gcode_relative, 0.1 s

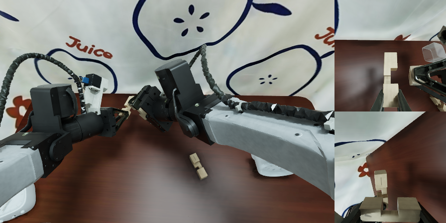R 330 110 112, 34 72 -61, -20 -58 -79, 69. L 316 162 105, 65 -46 -60, -23 -87 43, 19. Camera 56 2 552, 52 7 -85, 8 -100 -4

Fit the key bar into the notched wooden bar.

T1 G91 G1 X-0.2 Y0.6 Z-0.8 A0.0 B-0.2 C0.0 S27.5
T2 G91 G1 X0.0 Y0.0 Z0.0 A0.0 B0.0 C0.0 S0.0
